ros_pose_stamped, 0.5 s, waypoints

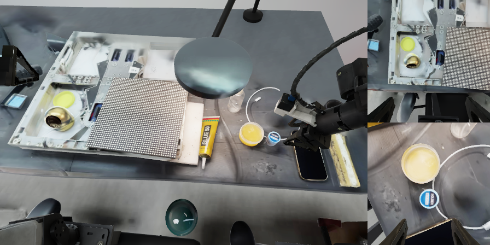R 302 -250 83, 14 38 -91, 92 -39 -2, 60. L 271 362 303, 45 2 -89, 3 -100 -1, 93. Camera 49 9 566, 48 6 -87, 8 -100 -3
right_pose: {position: {x: 0.3022, y: -0.2497, z: 0.0831}, orientation: {x: -0.815, y: -0.540, z: -0.170, w: 0.123}}
right_gripper: {position: 0.0596}
left_pose: {position: {x: 0.2711, y: 0.3617, z: 0.3031}, orientation: {x: -0.973, y: -0.015, z: -0.232, w: 0.007}}
left_gripper: {position: 0.0931}

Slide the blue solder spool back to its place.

right_pose: {position: {x: 0.3105, y: -0.2262, z: 0.0311}, orientation: {x: -0.814, y: -0.542, z: -0.169, w: 0.123}}
right_gripper: {position: 0.0604}
left_pose: {position: {x: 0.2710, y: 0.3617, z: 0.3032}, orientation: {x: -0.973, y: -0.015, z: -0.232, w: 0.007}}
left_gripper: {position: 0.0932}
